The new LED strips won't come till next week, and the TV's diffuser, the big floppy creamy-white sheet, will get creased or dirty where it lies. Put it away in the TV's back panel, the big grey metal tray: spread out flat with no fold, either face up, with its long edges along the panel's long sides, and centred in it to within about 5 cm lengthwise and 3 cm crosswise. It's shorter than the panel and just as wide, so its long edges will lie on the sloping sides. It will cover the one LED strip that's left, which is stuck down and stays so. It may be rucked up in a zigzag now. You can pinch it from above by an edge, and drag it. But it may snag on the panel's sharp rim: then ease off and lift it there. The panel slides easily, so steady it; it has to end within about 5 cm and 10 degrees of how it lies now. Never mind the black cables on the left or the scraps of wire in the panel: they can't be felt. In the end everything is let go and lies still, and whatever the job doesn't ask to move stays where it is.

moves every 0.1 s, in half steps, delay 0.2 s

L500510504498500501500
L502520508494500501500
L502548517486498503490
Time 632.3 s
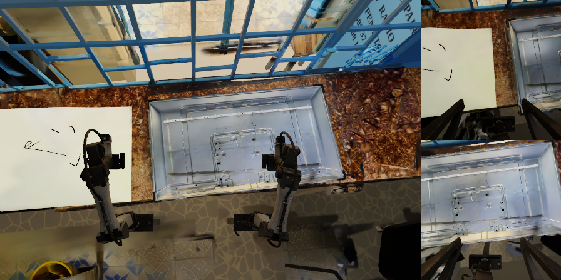C575 R587834324499588547600500503093 L410836322501588547600498502093

L505570527480496504490
L502560521481496503494
L500562525481494503489
L497562529482492505490
L503576530479492507494
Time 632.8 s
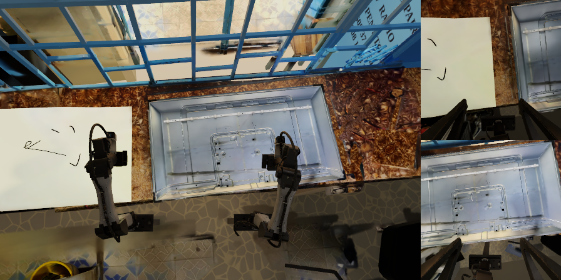C575 R587834324499588547600500503093 L412845325501593538600498501082

L502588533474492507489
L501588531474492507489
L499584532477492508494
L500584530477492508489
L502584529475492509489
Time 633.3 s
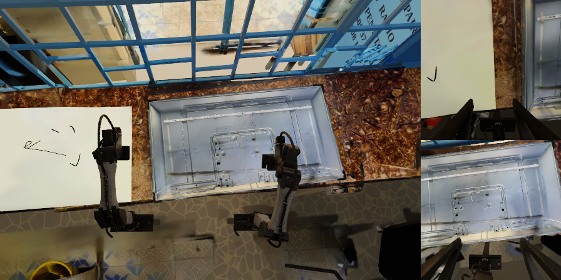C575 R587834324499588547600500503093 L413861331498597523600501503064

L502584529474492507494
L500586525476492506493
L499582523479494507493
L499570523486494508495
L500550516489496506500
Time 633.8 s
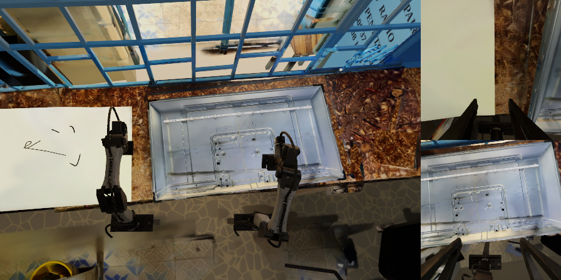C575 R587834324499588547600500503093 L415879337495600507600504505049

L498544513492496507500
L497538506494496506500
L497540504493498504500
L499540498491498505500
L498536496490498503500
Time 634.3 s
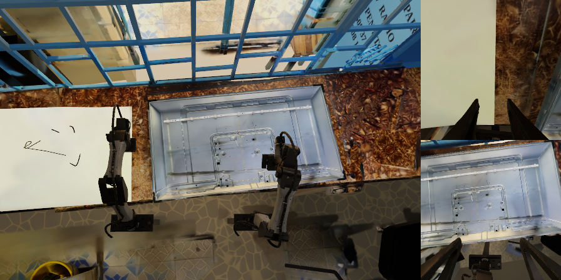C575 R587834324499588547600500503093 L415888341494600504600506506047

L499532494490498503500
L498530492491498505500
L499528489493498504500
L499530489490498503500
L499526489492498502500
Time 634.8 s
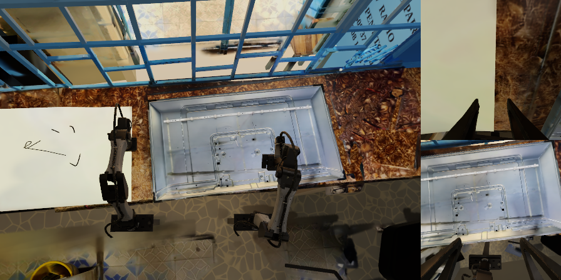C575 R587834324499588547600500503093 L415893343493600503600507507047

L499522489492498502500
L499514489492500502500
L500512487492500502500
L500510487490498503500
L500510487490498503500
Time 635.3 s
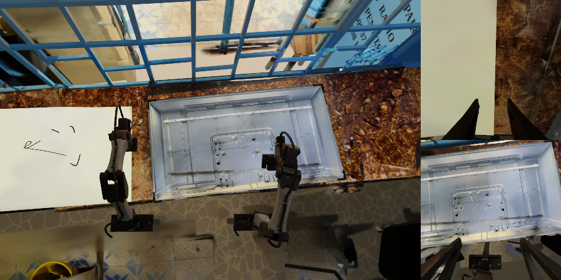C575 R587834324499588547600500503093 L415896344493600503600507507047

L500508487492500502500
L499504489495500503500
L498498492
L499498494
L500498496
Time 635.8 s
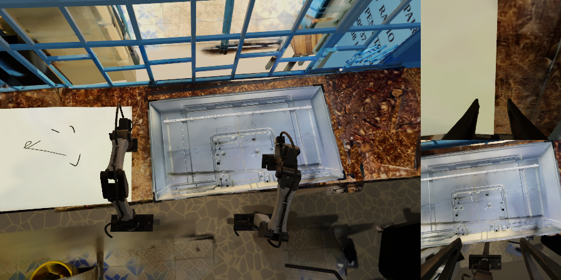C575 R587834324499588547600500503093 L415897343492600500599508507047

hold
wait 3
L500506500
L499514498
L498530501
L497540506
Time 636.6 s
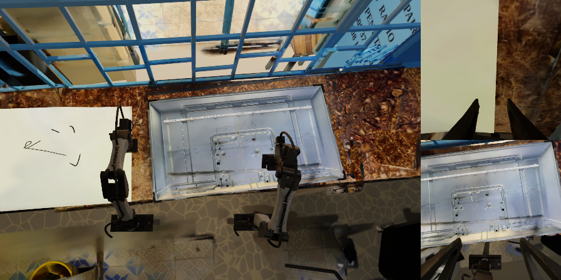C575 R587834324499588547600500503093 L414898341492600499599508507047

L495540512
L494540514
L494536514
L494530514
L495528512
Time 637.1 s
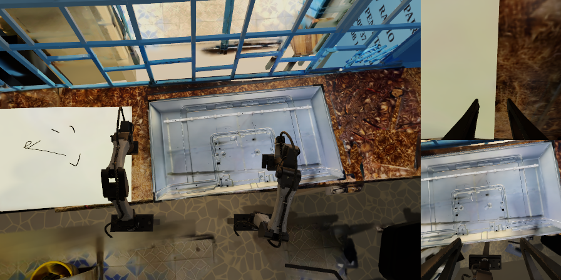C575 R587834324499588547600500503093 L415904340492600498599509507047

L495520512
L496522509
L496522509
L496522509
L495520507
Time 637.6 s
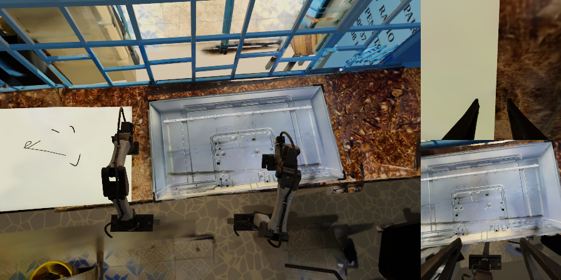C575 R587834324499588547600500503093 L415907341492600499599508507047

L495518507
L495518507502500499460
L495516507500500500460
L502518508500500496473
L500518504501502497491
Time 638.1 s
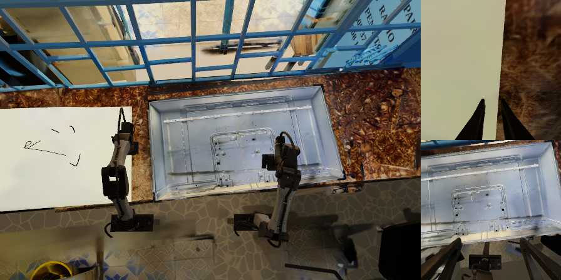C575 R587834324499588547600500503093 L414908341490599499599510507019

L501518506500502496492
L502518504498502496492
L501518502
L501518502
L501518502
L501518502
L501518502
L501518502
L501518502
L501518502
L501518502
L501518502
L501518502
L501518502
L501518502
R497510506 L501512502
R492518511 L501506502
R485540526500498500492 L503494501
R475554538503496501492 L504480503
R480544538506498499495 L505478504
R481542544508500498491 L506464506
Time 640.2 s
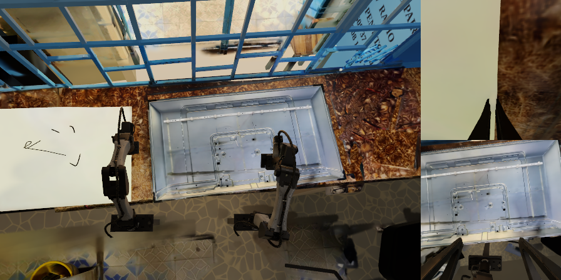C575 R586839325497589545600500505088 L414908341490600499599510507010

R480542552511502499491 L507450505503500496492
R474556557511500499495 L507436505503500494492
R483540543509502500500 L506440503
R484542550509502500492 L510428501503500494492
R481546553509502500492 L512418501504500491492
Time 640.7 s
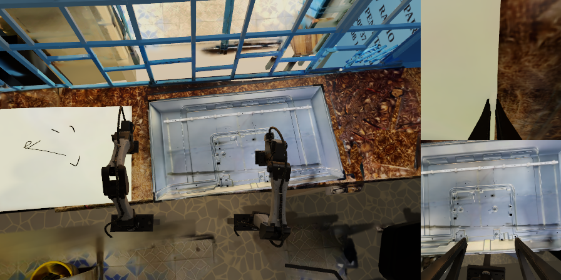C575 R580851331495590544600501509077 L414906342492600498599508507009

R472562558506500499500 L514406501505500488492
R479548545 L512416498506500490492
R481546549506502499491 L516410496507500487492
R480546552509502500491 L519402492507500483492
R474562557509500500495 L524388494507500480492
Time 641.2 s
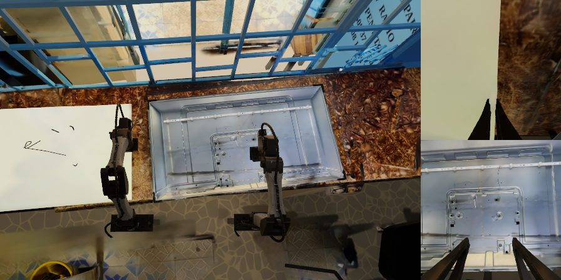C575 R576861338495589544599501511069 L415901343496600497600504508009

R481550544 L523398492508500482492
R480548547507500501492 L524398489508500482492
R478546553509500500492 L525396487507500480492
R471562556507500501495 L527388488508498477492
R477552542 L525398487507500480492
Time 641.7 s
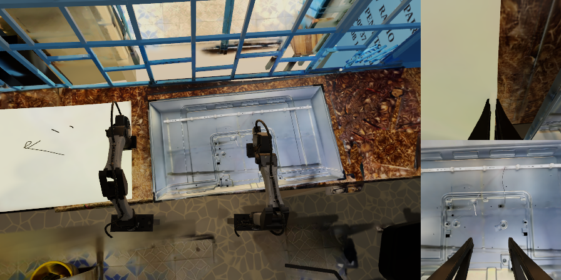C575 R572872346494588546599500512055 L417893344504600498600496508009

R480552543506500499493 L525402484506500481492
R480550547509500500494 L526404481506500481492
R476562549506500499500 L526402481506500481492
R476578545 L525412480505500484492
R480576538 L522420477504500486492
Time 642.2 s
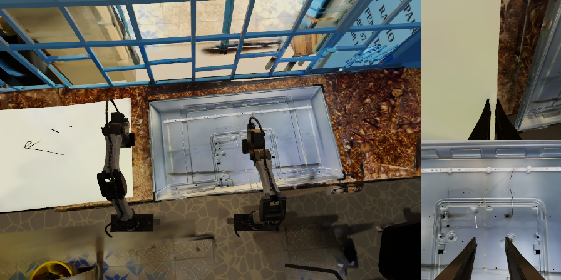C575 R567884353493588547599500515046 L419884345513599499599487510009

R484566534507502501500 L521428475504500486492
R489540526507502501500 L519434476503500489492
R493532524509502500500 L517438477504500491492
R493528522507502501500 L517440477504500491492
R494536514 L515442478505500493492
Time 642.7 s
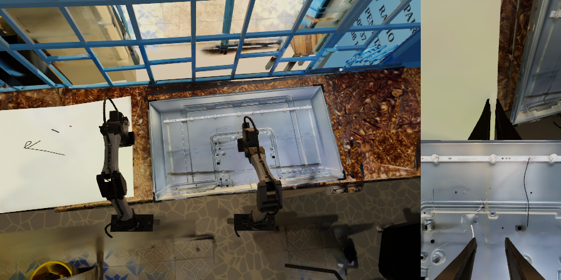C575 R564897358493589546599500516046 L420880346517599500598483510009

R496538509 L515442478505500493492
R495532507 L515442478503500494492
R495526507 L516448480503500494492
R496524505 L517460484502500492492
R496526502 L515480490501500493492
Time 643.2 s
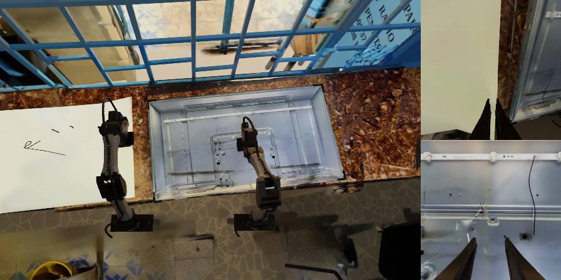C575 R564902360492587548599500516046 L420876345518598501598482510009

R496524500 L512496496
R496522502 L505504502
R496520502 L504506503
R496516500 L501506502
R497514499 L501506502
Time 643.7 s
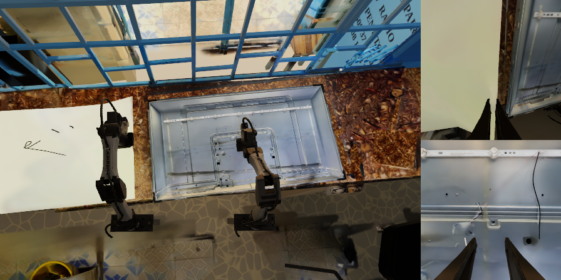C575 R564905361492587549599500516046 L421872343521598502597479509009

R496512497 L501506502
R496512497 L501506502
R498514496 L501506502
R498512496 L501506502
R500512496 L499506503
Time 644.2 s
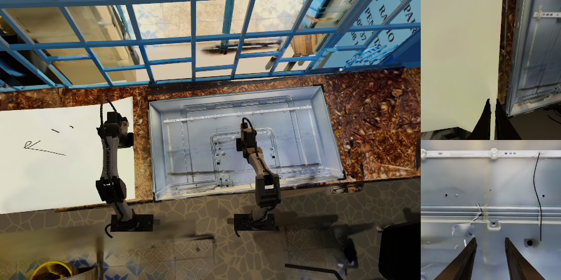C575 R563905361492586550599500516046 L422872343521598502597479509009

R501512493 L499506503
R501512493 L499504503
R500512491 L499504503
R501512490 L499504503
R501510490 L499504503
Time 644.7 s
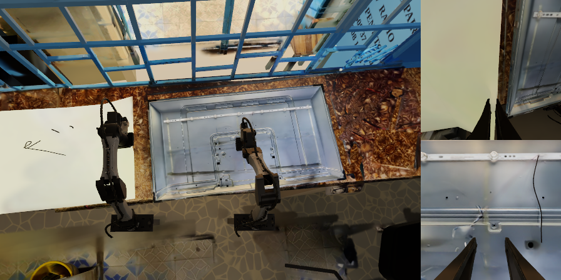C575 R563905362493586551599500515046 L422872343521598502597479509009

R501510490 L499504503
R501510490 L511502503
R501510490 L520502503499498498492
R500510491 L547496507499498494492
R501510490 L567490507500496491492
R501510493 L585486511501494486492
R501510493 L594482511503494485492
R501510493 L581480511503494485492
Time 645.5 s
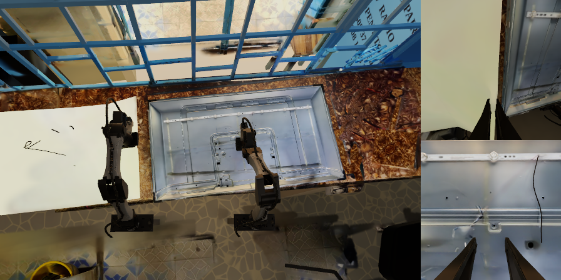C575 R563905362493586551599500515046 L429872343522597502597478510009

R501510493 L579482512503492485492
R501510490 L583482515504492486492
R501510493 L576484514502494487492
R501510493 L580488514502494487492
R501510493 L582496517502494487492
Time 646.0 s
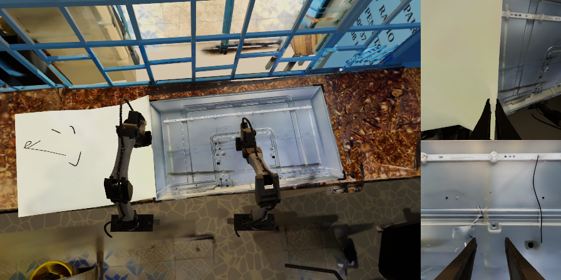C575 R563905362493586551599500515046 L444871345529596503595471512009

R501510493 L576502518502496487492
R501510493 L582508522502496487492
R502510492 L586510524503496489492
R500510491 L578510522503496489492
R501510493 L580516523503498494492
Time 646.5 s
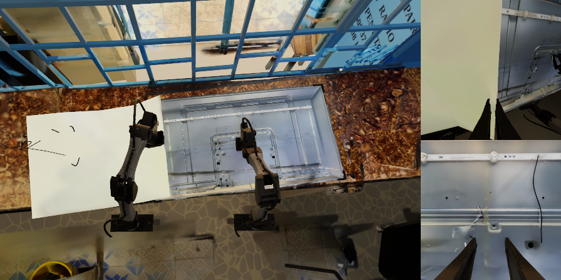C575 R563905362493586551599500515046 L461872345534594503593466513009

R502510492 L580524525504496495492
R501510493 L567520528505496497492
R500510491 L564532527505496502492
R501510493 L560538531507496508492
R501510493 L547532532507494508492
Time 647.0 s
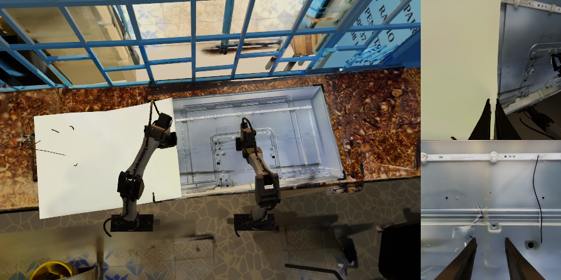C575 R563905362493586551599500515046 L475878345534594500593466513009

R502510492 L546544530507494512492
R501510493 L542548532509494518492
R500510491 L536556533509496525492
R501510493 L531562533508496527492
R501510493 L522554532510496527492
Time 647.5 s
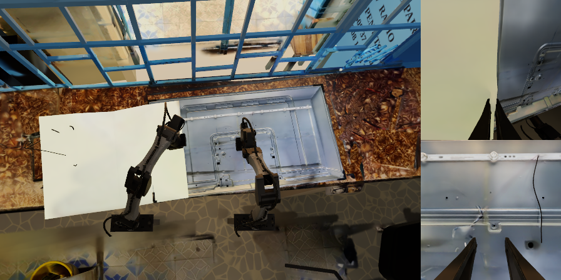C575 R563905362493586551599500515046 L483886346528596498595473514009

R502510492 L510544531511496524492
R501510493 L505528531512496518514
R501510493 L505526531512496514500
R500508491 L503518530513498511520
R500508491 L493514529512500509509
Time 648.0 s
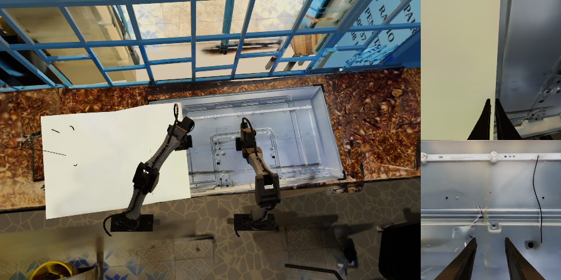C575 R563905362493586551599500515046 L487895346514599496598487515016

R490494490 L484486529514500506516
R478478489 L475460529520500503512
R456444485499500503500 L457424525525498500509
R435410485 L439390522531498499500
R423394487504498507500 L420390520532498501500
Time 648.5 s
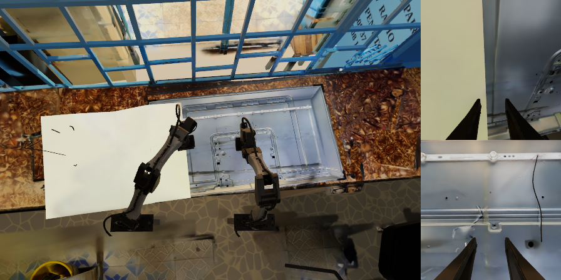C575 R562905361494586550599499514046 L490894346516599498598484515041

R424378502511502508500 L406406523531498504500
R437370518521506509500 L403438523527502508500
R439384522523508508500 L398468521524504514500
R438398520523506508500 L392482519523504517500
R433408518521506509500 L385484519526506518500
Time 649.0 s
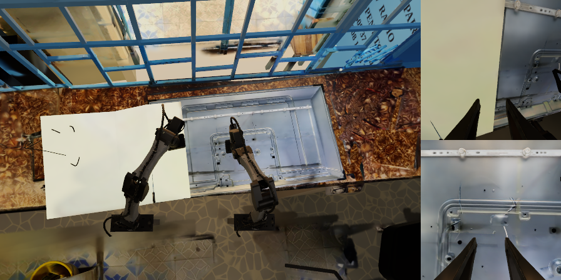C575 R547898355491590543598502517046 L479878345521597508596478518043

R449414523523506508500 L407480525526506518500
R446420527523508508500 L406476528528506519500
R441426525523508508500 L404476529528506519500
R427428525523506508500 L386482520527506522500
R439436526520506507500 L400480524525504521500
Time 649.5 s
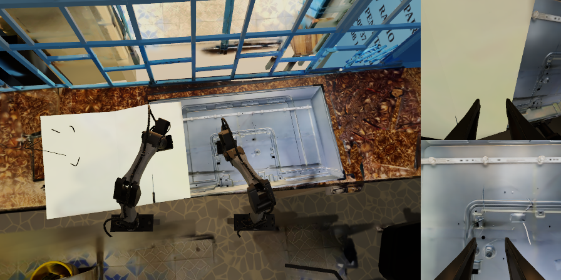C575 R536894353490589544599502517046 L464878343518598511596480518043

R441442525518506508500 L400478524527506522500
R438442524518508508500 L399480523526506522500
R426438524519506510500 L386482516524506523500
R436438525519506510500 L399480520523504522500
R438438524519506510500 L398480521524506523500
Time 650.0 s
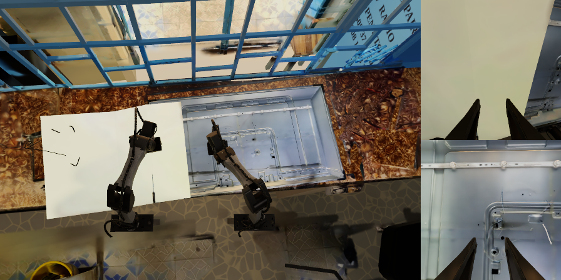C575 R524892352490588546599502517046 L450877342516597517597482517043

R437440522519508510500 L396482517524508523500
R424440523519506510500 L385482514523506526500
R436440521517506511500 L399480516522504524500
R436440521517506511500 L399478516522506524500
R436438521517508511500 L396480513520508525500
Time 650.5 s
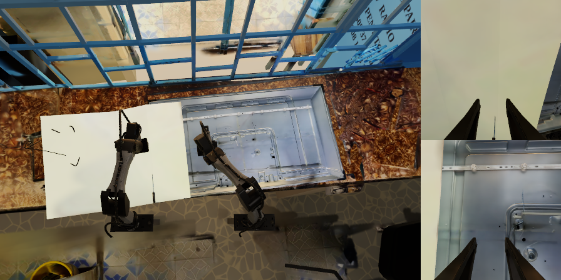C575 R511892350489587547598503517046 L434876342512597523597484517043

R425438522517506511500 L383482511520506525500
R435440519517504511500 L399482511520504524500
R441440518516506509500 L401482510518506525500
R447440519516508509500 L400480508519508526500
R439438522517506511500 L387480509520508525500
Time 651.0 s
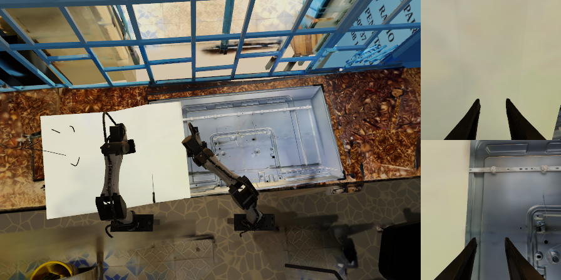C575 R499891349488587548598504517046 L419876341508596528597487518043

R449442519515504510500 L402480507518506525500
R462442518515504510500 L404480506517508523500
R473442521515506510500 L402482507517508523500
R473440521515506510500 L391484504517508523500
R473440521515504510500 L403484505515506524500
